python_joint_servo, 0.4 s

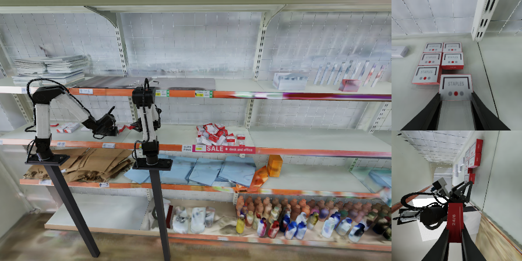R joints 8 90 23 31 -71 53, 249 -114 118, 13 97 -20, 1 -20 -98, 18. L joints -57 108 44 10 -45 -42, 303 53 38, 82 2 -57, 1 -100 -2, 47. Camera -758 -599 666, 87 6 -49, 7 -100 0
right.servo_j([0.141, 1.574, 0.396, 0.543, -1.237, 0.928])
right.gripper.move(0.018)
left.servo_j([-1.003, 1.878, 0.775, 0.177, -0.782, -0.731])
left.gripper.move(0.047)

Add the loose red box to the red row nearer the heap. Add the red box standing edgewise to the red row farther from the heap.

right.gripper.move(0.000)
left.servo_j([-0.950, 1.928, 0.769, 0.276, -0.751, -0.673])
left.gripper.move(0.003)
